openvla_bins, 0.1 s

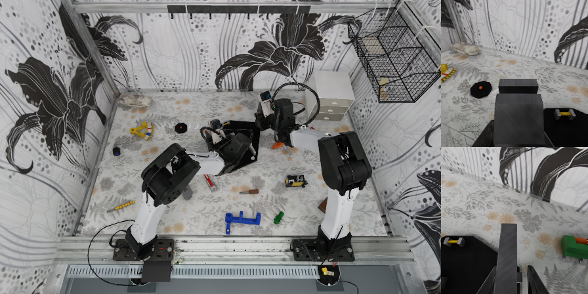R 166 -140 1013, -37 -40 84, 90 -37 22, 31. L -37 -61 972, -42 -62 66, 90 -38 22, 33. Camera 903, -1 -52 -86

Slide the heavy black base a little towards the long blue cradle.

128 128 128 128 128 128 84 128 128 128 128 128 128 96
